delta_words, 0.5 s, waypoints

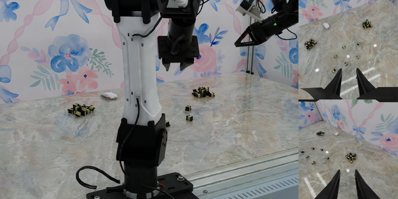R 293 219 1334, -79 52 33, 40 2 92, 34. L 68 242 1087, -6 74 67, 100 1 8, 34. Camera 418, 0 30 96, 100 0 0

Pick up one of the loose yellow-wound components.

R close 1 L right 43 down 107 away 132 tipnear 1 cw 35 close 1
